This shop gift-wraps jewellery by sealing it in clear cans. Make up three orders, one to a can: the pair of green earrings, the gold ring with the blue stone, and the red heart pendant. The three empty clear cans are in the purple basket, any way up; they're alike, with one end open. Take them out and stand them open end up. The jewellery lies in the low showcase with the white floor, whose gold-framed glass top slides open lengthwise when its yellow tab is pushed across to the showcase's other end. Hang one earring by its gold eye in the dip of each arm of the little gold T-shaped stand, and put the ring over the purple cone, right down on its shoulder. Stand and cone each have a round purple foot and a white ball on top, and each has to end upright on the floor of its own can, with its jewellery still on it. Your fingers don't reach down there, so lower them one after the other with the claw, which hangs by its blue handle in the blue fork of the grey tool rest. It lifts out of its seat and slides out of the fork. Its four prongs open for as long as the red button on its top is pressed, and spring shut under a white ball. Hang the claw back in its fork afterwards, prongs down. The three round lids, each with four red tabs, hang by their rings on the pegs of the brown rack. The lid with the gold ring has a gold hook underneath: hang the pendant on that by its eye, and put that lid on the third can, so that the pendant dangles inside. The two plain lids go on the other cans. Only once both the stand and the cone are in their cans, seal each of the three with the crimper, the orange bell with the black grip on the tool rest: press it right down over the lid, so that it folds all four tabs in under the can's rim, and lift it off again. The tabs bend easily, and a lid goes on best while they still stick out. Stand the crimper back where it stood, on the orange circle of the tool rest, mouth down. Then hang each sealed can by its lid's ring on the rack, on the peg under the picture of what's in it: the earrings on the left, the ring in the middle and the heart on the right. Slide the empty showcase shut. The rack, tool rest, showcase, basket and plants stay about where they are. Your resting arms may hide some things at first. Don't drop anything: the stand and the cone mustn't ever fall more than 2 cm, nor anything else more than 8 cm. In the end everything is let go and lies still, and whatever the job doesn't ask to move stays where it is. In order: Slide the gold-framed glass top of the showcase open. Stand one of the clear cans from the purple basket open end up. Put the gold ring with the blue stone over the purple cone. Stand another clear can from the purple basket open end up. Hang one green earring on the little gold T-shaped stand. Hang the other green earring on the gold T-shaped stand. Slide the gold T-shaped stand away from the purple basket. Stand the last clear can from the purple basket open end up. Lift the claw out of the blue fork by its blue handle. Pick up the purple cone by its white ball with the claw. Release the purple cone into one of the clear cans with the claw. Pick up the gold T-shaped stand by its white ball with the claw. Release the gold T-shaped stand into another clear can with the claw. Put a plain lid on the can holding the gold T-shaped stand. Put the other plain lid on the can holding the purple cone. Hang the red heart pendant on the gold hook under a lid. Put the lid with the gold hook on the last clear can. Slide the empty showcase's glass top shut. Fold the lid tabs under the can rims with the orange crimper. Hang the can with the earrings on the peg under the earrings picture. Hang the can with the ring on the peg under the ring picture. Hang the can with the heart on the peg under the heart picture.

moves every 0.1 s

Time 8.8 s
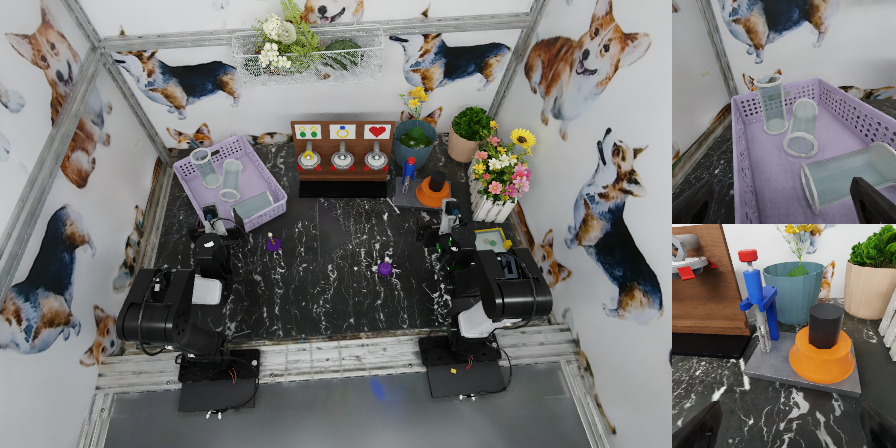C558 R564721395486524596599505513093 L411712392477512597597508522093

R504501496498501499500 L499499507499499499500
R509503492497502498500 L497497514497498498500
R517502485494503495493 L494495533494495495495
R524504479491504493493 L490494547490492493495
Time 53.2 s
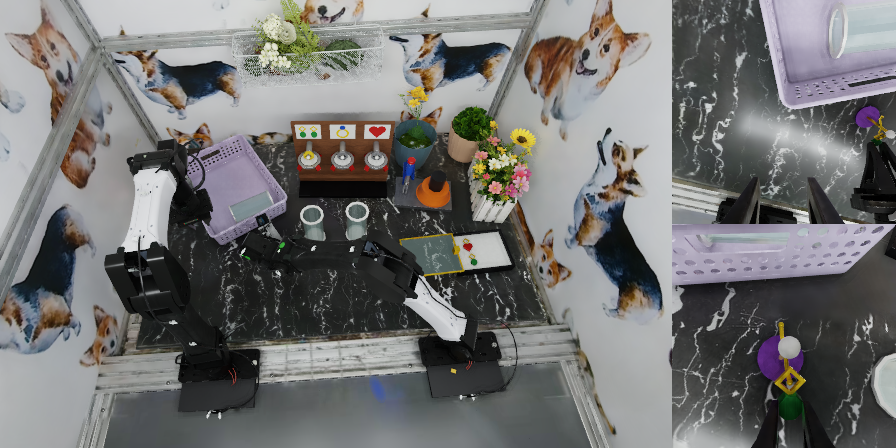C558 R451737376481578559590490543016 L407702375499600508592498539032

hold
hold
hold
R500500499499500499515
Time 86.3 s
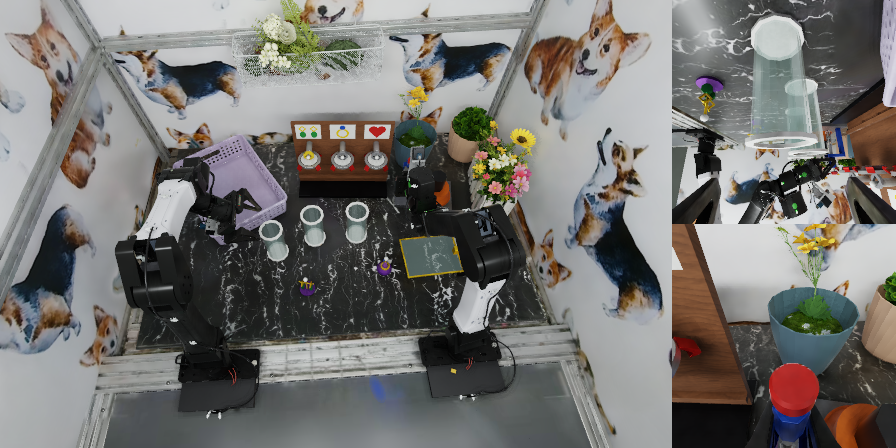C558 R549712430500532595600497501021 L446707377566574508494495600086

R500500500500500500480 L526490506516513506500
L526490512519513506500
L526488514521512506492
L527487516522512505492
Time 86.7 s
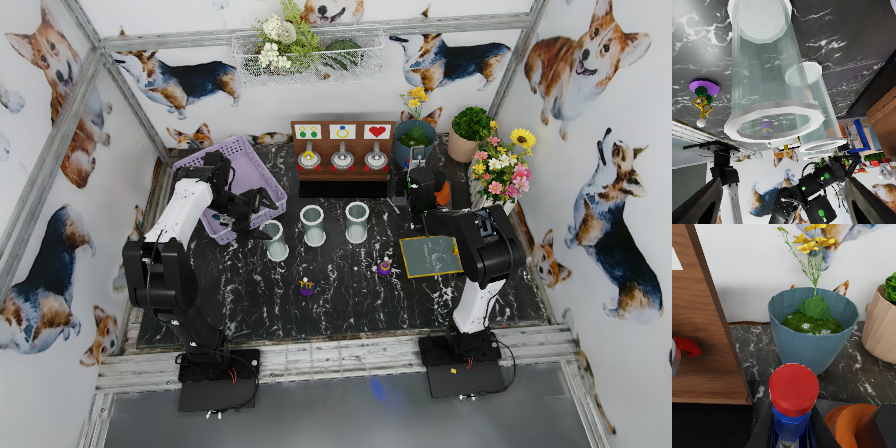C558 R549712430500532595600497501021 L454706377564577507507485599084

R500498500 L528485516522512504484
R500496500 L530484516523512504488
R500492500 L531482516524512503482
R500489500 L533480515524511502488
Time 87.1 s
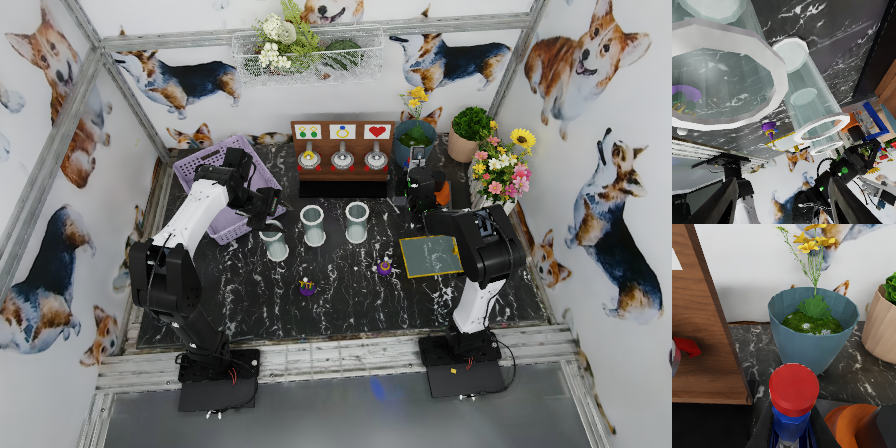C558 R549712430500533595600497501021 L466704379561579511523469592060

R500488498 L534477514525511501482
R499487497 L536474513525511500488
R498487492 L537472512526511499482
R496487488 L538470511526510498488
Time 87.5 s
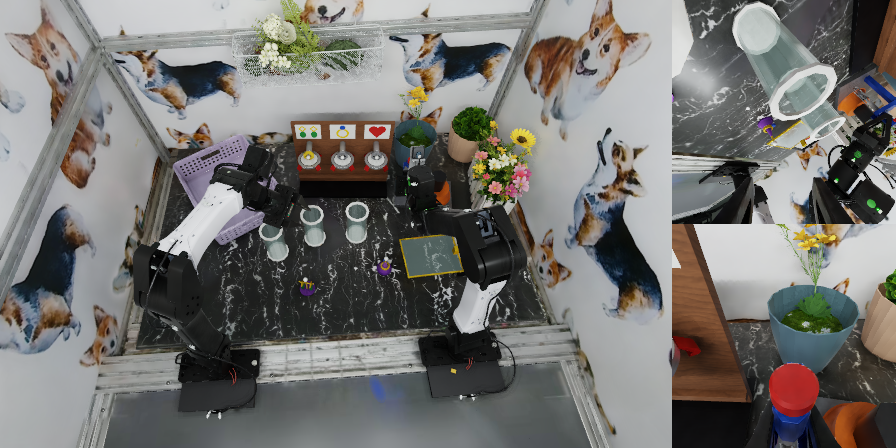C558 R549712430500534594600497501021 L475702378561578515534458584040

R496487481 L538469509526510497482
R495489474 L539467508525510496488
R490486465502496500490 L539465507525509495482
R487480460501493501490 L539463506525509494488
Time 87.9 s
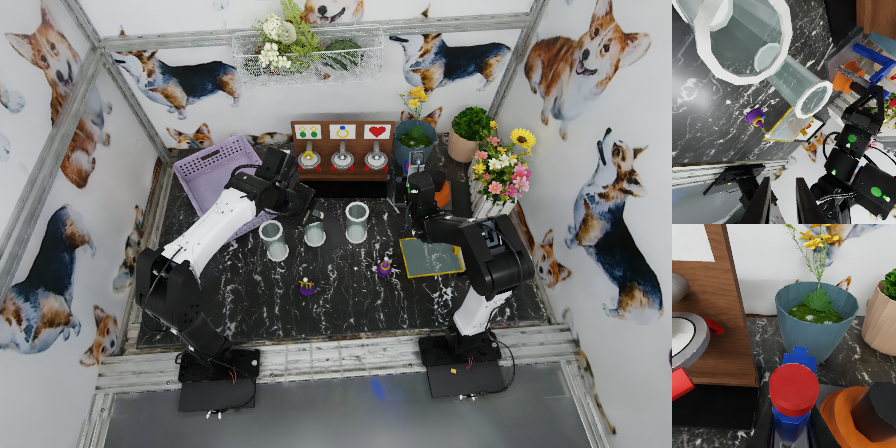C558 R547711422498535594600496504021 L489697376564574520544443569014

R481466453501485500490 L538461503525508493482
R475455449501477500490 L538459502525508492488
R470453441500471499490 L538457500524508491500
R467458435498466498490 L537456499524508490500
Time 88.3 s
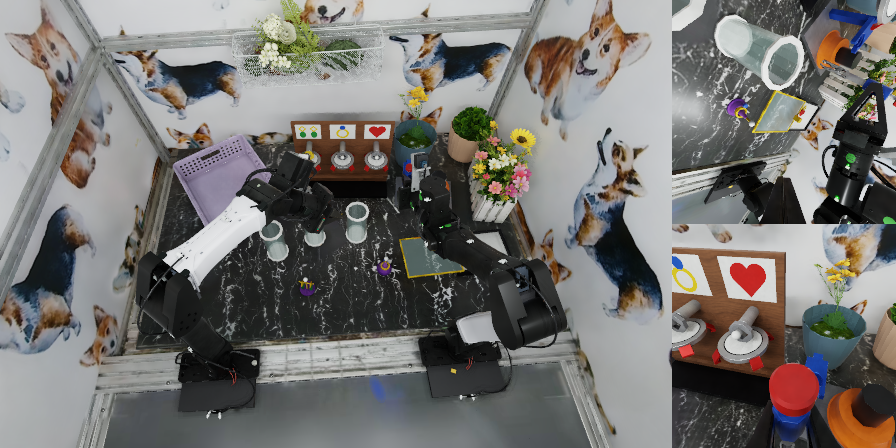C558 R543696409482530594598498519021 L499692373568570524549434557000

R466474426495464497490 L537455497523507489500
R466487420494462496490 L536453495523507488500
R467505415494462496490 L535451493522506487500
R469519412495461497490 L534450492522506487500
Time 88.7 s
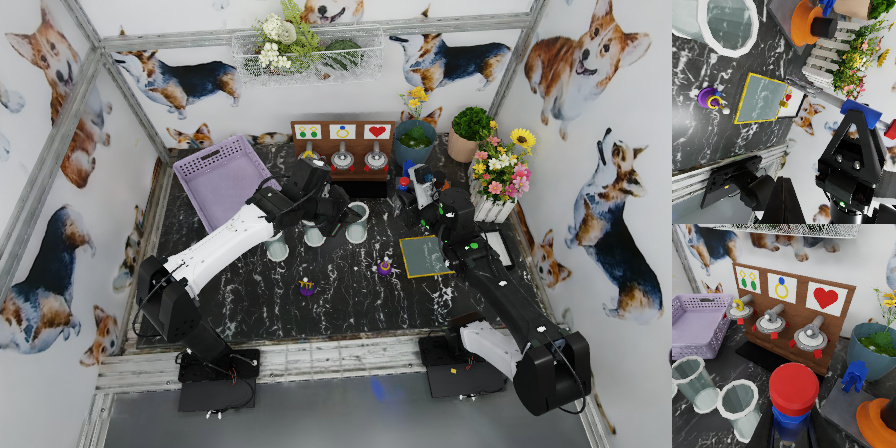C558 R534683384448528581584496555021 L511685367574562526550423541000

R474534423496466497490 L533449490521506486500
R479539436497472498490 L532448488521506486500
R485535459498481499490 L529453491519504486500
R490526477499488499490 L527457493518503486500
